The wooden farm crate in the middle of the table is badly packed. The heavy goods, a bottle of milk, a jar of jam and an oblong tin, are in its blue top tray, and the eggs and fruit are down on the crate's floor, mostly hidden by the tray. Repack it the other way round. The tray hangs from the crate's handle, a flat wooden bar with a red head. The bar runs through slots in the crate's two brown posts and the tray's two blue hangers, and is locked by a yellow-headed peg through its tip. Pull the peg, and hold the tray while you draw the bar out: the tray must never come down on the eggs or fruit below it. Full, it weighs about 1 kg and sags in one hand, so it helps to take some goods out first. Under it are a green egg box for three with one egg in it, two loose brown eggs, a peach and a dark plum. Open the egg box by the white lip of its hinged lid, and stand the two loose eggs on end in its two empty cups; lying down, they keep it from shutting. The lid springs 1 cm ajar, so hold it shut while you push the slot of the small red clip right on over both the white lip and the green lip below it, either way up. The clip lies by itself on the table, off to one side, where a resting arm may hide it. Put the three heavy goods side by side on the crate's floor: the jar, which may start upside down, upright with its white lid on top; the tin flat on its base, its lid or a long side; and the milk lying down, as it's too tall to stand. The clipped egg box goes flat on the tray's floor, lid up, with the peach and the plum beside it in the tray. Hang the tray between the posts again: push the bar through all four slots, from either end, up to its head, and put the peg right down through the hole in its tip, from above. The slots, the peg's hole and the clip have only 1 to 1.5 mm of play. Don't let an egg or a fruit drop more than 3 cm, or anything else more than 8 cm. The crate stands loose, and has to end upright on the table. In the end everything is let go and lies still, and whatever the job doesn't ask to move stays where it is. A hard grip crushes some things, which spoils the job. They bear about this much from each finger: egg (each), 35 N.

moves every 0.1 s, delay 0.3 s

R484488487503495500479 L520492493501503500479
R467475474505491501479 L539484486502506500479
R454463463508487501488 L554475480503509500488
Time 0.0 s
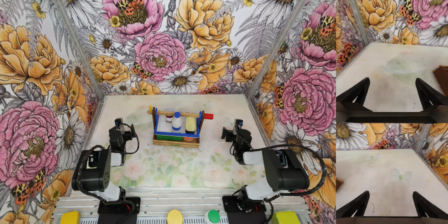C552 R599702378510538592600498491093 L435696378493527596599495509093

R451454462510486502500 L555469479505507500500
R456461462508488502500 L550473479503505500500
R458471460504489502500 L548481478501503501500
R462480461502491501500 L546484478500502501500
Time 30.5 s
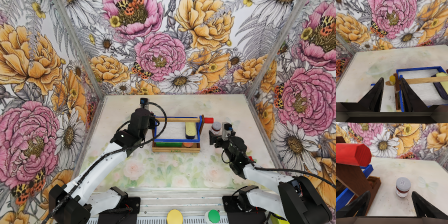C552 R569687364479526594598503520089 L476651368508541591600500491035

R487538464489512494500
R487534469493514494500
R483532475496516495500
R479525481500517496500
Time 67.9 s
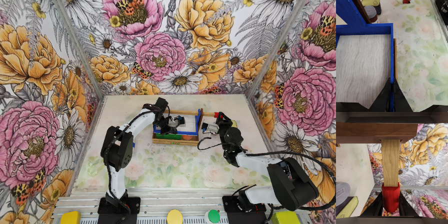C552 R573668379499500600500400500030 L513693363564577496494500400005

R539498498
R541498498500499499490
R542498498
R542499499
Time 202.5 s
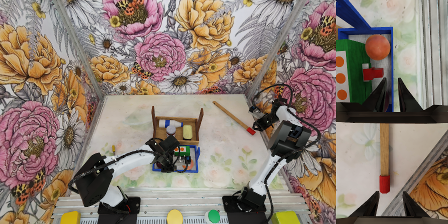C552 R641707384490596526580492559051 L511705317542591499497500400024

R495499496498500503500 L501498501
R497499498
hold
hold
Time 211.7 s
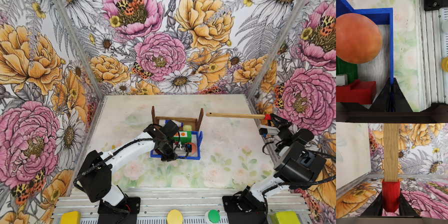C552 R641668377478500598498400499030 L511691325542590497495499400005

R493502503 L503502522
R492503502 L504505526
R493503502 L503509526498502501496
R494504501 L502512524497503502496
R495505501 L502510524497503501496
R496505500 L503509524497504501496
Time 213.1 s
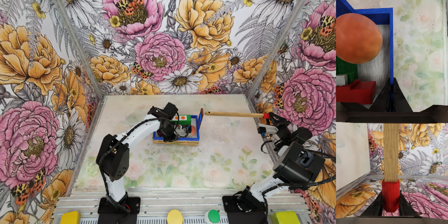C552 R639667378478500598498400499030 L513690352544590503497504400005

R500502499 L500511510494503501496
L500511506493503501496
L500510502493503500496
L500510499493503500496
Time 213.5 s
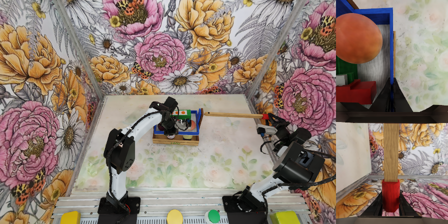C552 R638668378478500597499400500030 L514690361543590503497505400005

L500510495493503500496
L500510494493503500496
L500510493494503500496
L500510493494502500496
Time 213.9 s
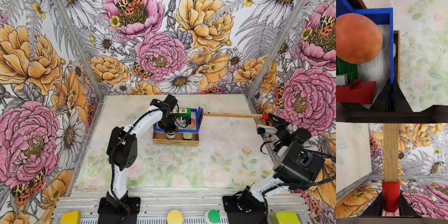C552 R638668378478500597499400500030 L514690364543590503496505400005

L500510493494502500496
L500510494494502500496
L500510494494502500496
L500508495495501500496
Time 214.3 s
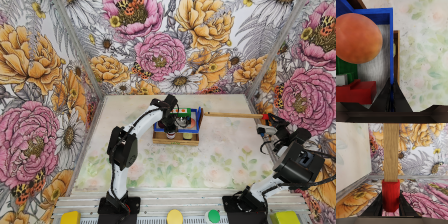C552 R638669378478501597499400500030 L514690364543590502496504400005

L500503497
L501498499
L501497500
L501497500
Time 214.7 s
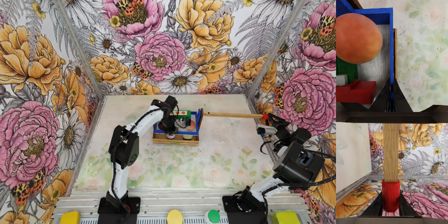C552 R638669378478501597499400500030 L514694363542590497494499400005

hold
hold
hold
R499500500 L499499500501500500496
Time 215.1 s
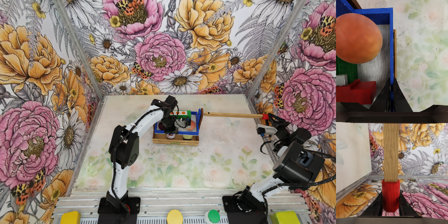C552 R638669378478501597499400500030 L514693363543590496494499400005

R498499500 L499499500502500501496
R497499500 L498499500
R496498500500500501490 L498499500
R493497501 L498499500
R490496501 L498499500
R489496501 L498499500
R489496501 L498499500
R489497501 L498499500
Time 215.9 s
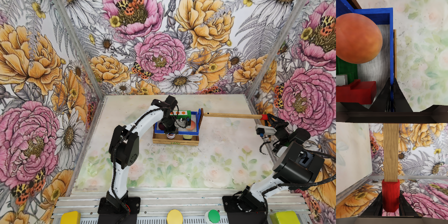C552 R637669378477501597499400501030 L514693363543590496494499400005

R488497502
R488497502
R488497502 L499498499
R488498501 L500497500
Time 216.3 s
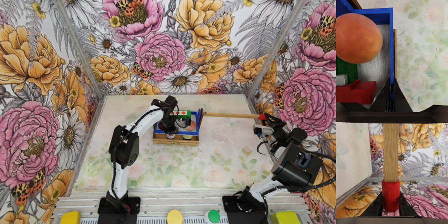C552 R633669378477501597500400501030 L514693363543590497494499400005

R489498501 L500497500
R491498501
R493498501
R495498501
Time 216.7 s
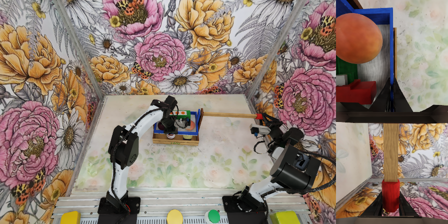C552 R630669378477501597500400501030 L513693363542591497495500400005

R496498501
R497498500
R498498500
R499498500
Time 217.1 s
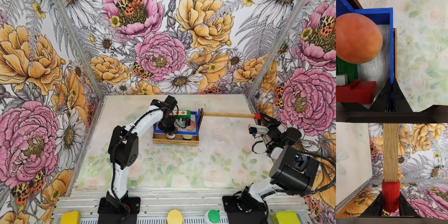C552 R628669378477501597500400501030 L513693363542591498494500400005

R499498501
R499498501
R499498501
R500498500
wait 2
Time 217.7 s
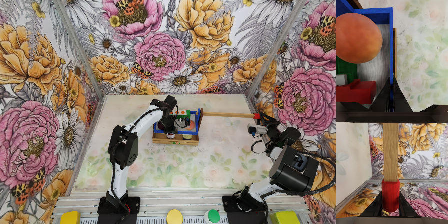C552 R627669378477501597500400501030 L513693363542591498494500400005

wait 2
R495500500
R488499501
R479500501
R473500502
R470501502
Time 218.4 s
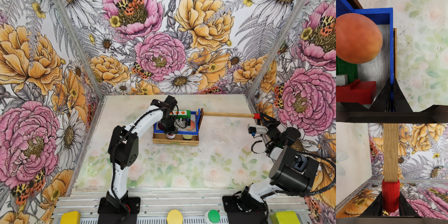C552 R627668378478501597500400501030 L513693363542591498494500400005

R468501502501501501490
R468501502
R468501502
R468499503
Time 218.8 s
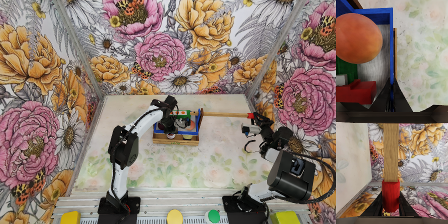C552 R617668379477501597499400500030 L513693363542591498494500400005

R468498503
R468499502
R468499502
R468500502
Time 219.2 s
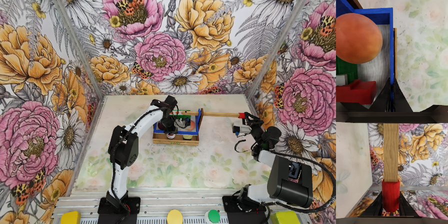C552 R605668380477500597500400500030 L513693363542591498494500400005

R468500503
R468500502500502501490
R468500502
R471500502
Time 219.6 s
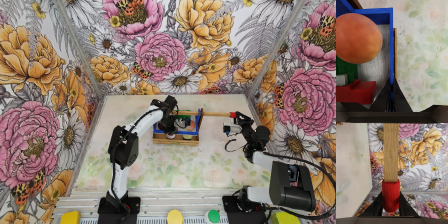C552 R593668380477500597499400500030 L513693363542591498494500400005

R473500502
R478499502
R481499503
R486499503
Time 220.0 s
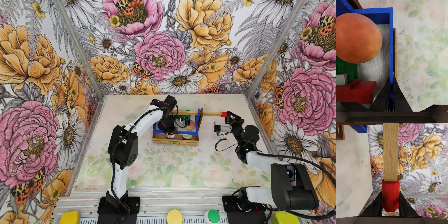C552 R582668381478501597500400501030 L513693363542591498494500400005

R489499504
R492499504
R494499504
R495499504
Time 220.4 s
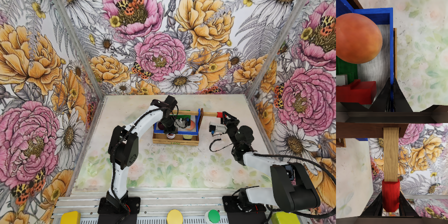C552 R577668380480501598500400501030 L513693363542591498495500400005

R495499504
R495499504
R495499504
R496499504
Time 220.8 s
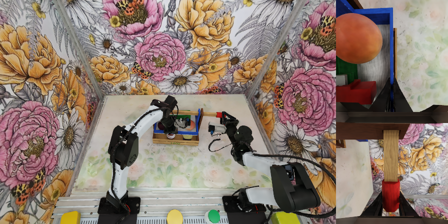C552 R576668380480501598500400501030 L513693363542591498495500400005

R498499502
hold
hold
hold
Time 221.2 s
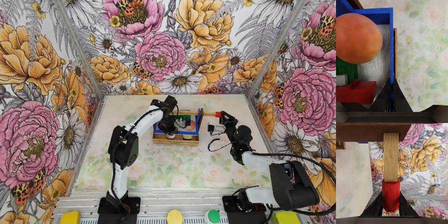C552 R575668381479501598500400500030 L513693363542591498495500400005

R499499501 L501500499
R498499501 L502500499
R498499501 L502500499
R498500501501501500490
R495500500
R492499500
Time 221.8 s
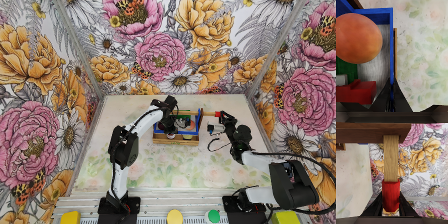C552 R574668381478500598499400500030 L513693363542591498495500400005

R490500500
R490500501
R490500501
R491500501
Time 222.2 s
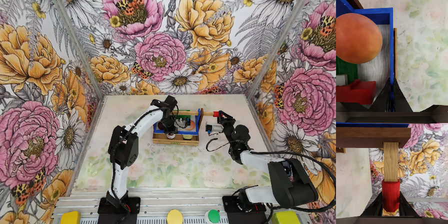C552 R572668381477500597499400500030 L513693363542591498495500400005

R491500500
R491499501
R490499501
R491499501
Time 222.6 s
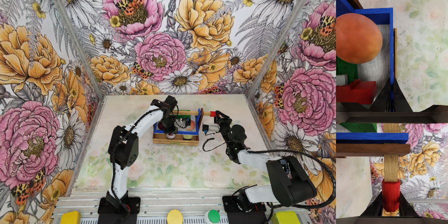C552 R567668382477500597499400500030 L513693363542591498495500400005

R491499501
R491499501
R491499500
R491499500
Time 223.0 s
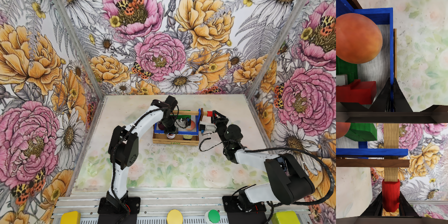C552 R563668382477500597499400500030 L514693363542591498495500400005

R492499500
R492499501
R494499501
R496499501
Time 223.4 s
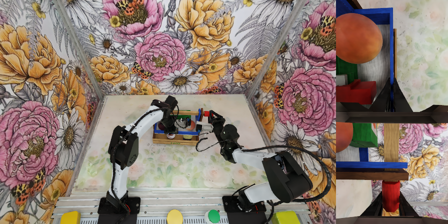C552 R559668382477500597499400500030 L514693363542591498495500400005

R496499500
R495499500
R495499500
R496499500
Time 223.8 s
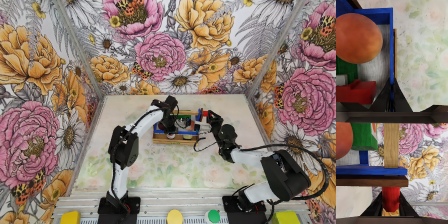C552 R557668382478500598499400500030 L514693363542591498495500400005

R496499500
R496499500
R496499500
R496499500
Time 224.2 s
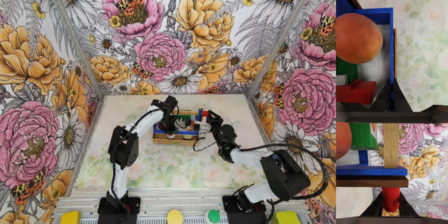C552 R557668382480500598499400500030 L514693363542591498495500400005

R496499500
R497499500
R498499500
R498499500
R498499500
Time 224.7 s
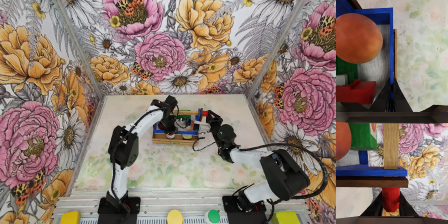C552 R557668382480500598499400500030 L514693363542591498495500400005

hold
hold
R498499500
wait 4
L498499498497500501496
R499500499 L496498496494500501496
L496497494491500502496
L496497492489500501496
L497498495491501501514
L497500497494501501513
L498502497495500501510
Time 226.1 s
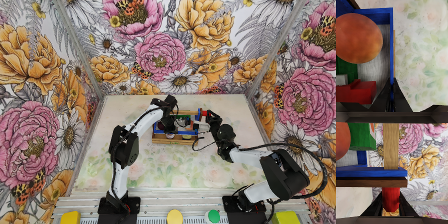C552 R556668383480500598499400500030 L513692362542591495496497400005

L492518488489498505500
L489526486487496507500
L488527486486496507500
R500501499500499500521 L489527486487496507500
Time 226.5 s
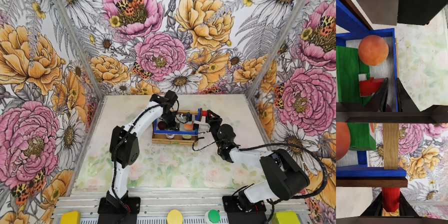C552 R556668383480500598499400500030 L516685364547588498491502400016

R501501499500499501521 L490525488488496507500
R501500499500499501519 L492521491490497506500
R506500501499503504500 L495514496494498504500
R509500501499505504500 L497507499497499502500
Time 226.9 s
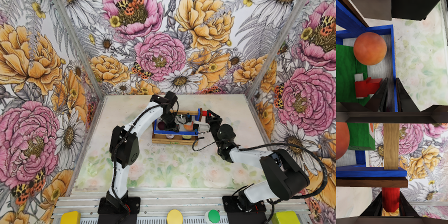C552 R555668382478500597497400499040 L515687362545589494492497400016

R510500501499505504500 L498502500
R508500501499505504500 L499487500
R507500501500504503500 L500473499
R513501490500503502500 L500464492
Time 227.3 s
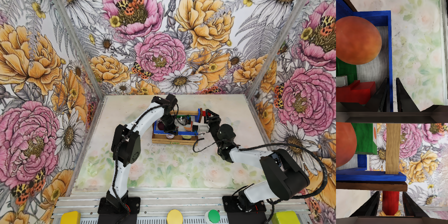C552 R554668382474500597496400499049 L513691361542590489494490401016

R519501479 L499460485
R524499469497500503500 L493466474500498501520
R527493467496499505500 L488463469500495501520
R527495469491496508500 L478467469498489504511
